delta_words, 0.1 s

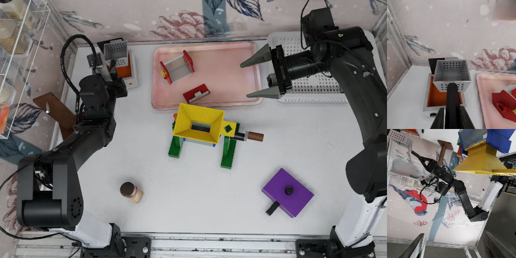R 83 589 381, -96 28 -9, 18 32 -93, 70. L -315 721 517, -9 31 95, 99 -3 11, 17. Camera 905, -8 91 40, 100 8 0

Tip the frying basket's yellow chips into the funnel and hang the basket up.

R right 0 tipaway 0 L left 13 up 7 away 7 tipaway 3 ccw 4 tipleft 1 close 17
